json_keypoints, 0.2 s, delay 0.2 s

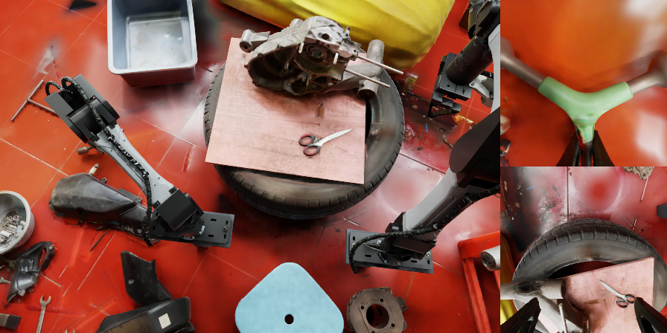R 337 -299 403, -1 1 -100, -96 29 1, 92. L 272 609 22, 2 9 -100, 91 -42 -2, 14. Camera -142 80 1066, 36 4 -93, 12 -99 0
{"right": {"points": [337.6, -300.3, 522.6, 390.5, -314.9, 402.0, 282.9, -282.9, 403.2]}, "left": {"points": [269.7, 597.6, 141.3, 287.4, 601.4, 21.4, 256.8, 615.8, 22.2]}}

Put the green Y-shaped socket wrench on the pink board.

{"right": {"points": [337.8, -300.4, 522.6, 390.8, -315.0, 401.9, 282.3, -282.8, 403.4]}, "left": {"points": [276.2, 607.5, 181.7, 292.7, 621.0, 63.2, 274.6, 629.5, 63.3]}}
